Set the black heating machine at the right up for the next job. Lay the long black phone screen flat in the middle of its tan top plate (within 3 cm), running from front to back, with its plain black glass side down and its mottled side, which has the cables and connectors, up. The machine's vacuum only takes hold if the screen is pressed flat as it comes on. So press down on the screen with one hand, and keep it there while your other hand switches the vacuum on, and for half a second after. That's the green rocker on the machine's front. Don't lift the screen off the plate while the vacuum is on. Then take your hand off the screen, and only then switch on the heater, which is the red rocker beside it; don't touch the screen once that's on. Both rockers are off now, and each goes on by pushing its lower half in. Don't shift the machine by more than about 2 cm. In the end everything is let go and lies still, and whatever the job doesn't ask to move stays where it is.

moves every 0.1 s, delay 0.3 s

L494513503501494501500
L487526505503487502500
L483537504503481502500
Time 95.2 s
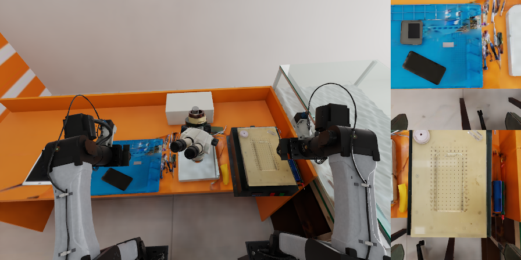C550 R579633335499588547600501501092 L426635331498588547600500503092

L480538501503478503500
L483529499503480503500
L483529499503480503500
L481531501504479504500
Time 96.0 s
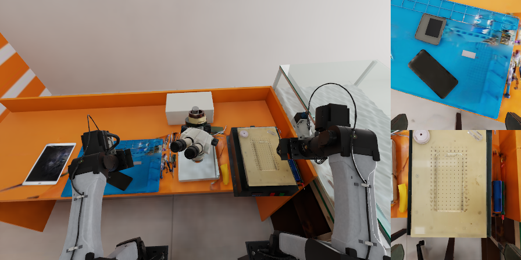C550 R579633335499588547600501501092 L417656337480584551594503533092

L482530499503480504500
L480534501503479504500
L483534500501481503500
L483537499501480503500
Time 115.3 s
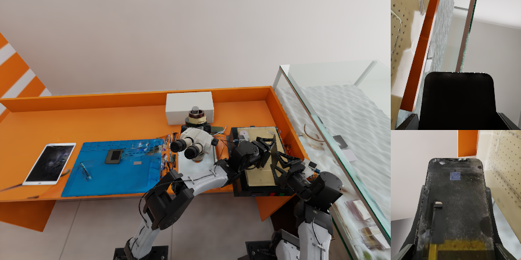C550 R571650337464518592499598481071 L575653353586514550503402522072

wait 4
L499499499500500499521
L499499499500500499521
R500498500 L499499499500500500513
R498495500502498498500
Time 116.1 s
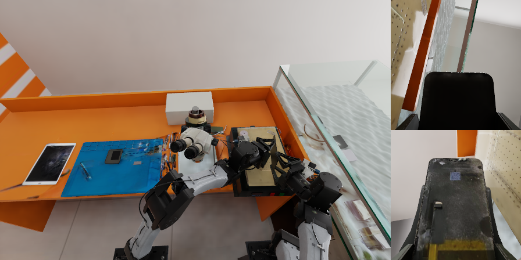C550 R571651337464518592498598480071 L575654352586514550503402522075

R497495500502498498500
R497495500502498498500
R508497500502498494500 L497499493503498502500
R518498500502497490500 L496499486506496505500
R523500502502496485500 L492494481510495507500
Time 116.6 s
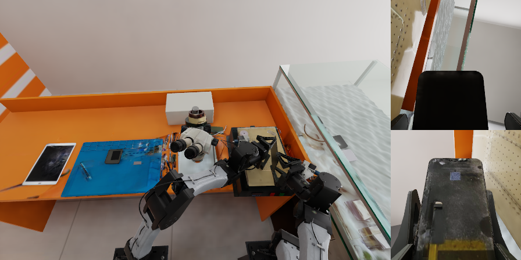C550 R572652337466519592496598478072 L575654352586514550503402522091

R521496504505493480500 L490482476515495507500
R515496506507490476500 L486475477518496508500
R513498508507489473500 L483477480519496510500
R509500509507489472500 L481481483519498512500
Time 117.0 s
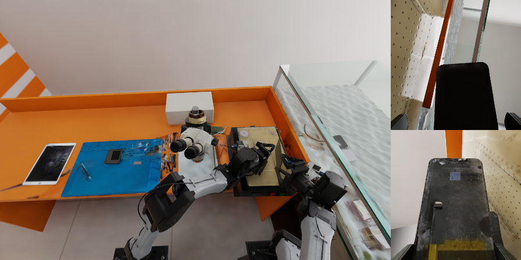C550 R578656338468526591501596473071 L574660347584519550511402519091

R508499510507490470500 L480486484519499513500
R506499511507491470500 L479488485519501514494
R506501512506492469500 L479490486519503516494
R503502512505492469500 L479492488519504517489
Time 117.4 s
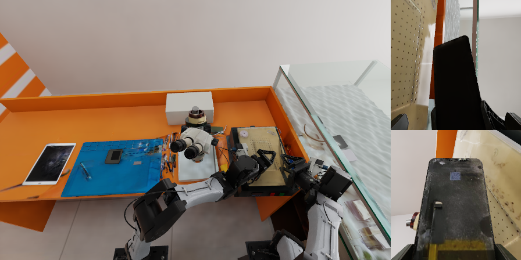C550 R583660340466534588523593473072 L569657339583520553522402503091

R501503512504492469500 L479492490520506517489
R500502512503493470500 L479494491519507517489
R500501512503493470500 L480495492519508518489
R499500512503494470500 L480496494519508518489
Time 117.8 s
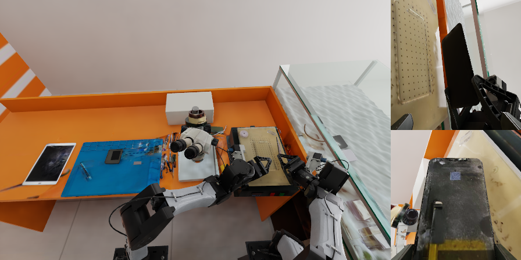C550 R583664343469541585550584478071 L562658335582524553537408485080

R498500511503494470500 L480496497519509517489
R497501511502495471500 L480496498519508517489
R497501511502495471500 L481497498519509518489
R498502511503495471500 L483498497519509517489
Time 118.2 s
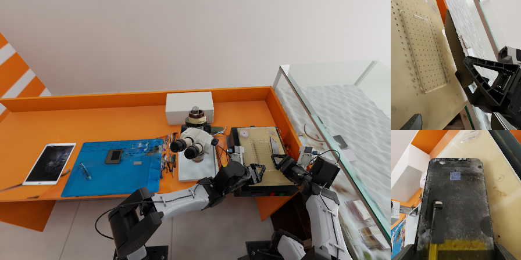C550 R581667345474550583573567483071 L556659331581531550551421466064

R499503511503496471500 L483498498519508517489
R499507511503496472500 L484499498518508517489
R498512509502497474500 L485498499517507516489
R501512505500499481500 L489495501514504511489
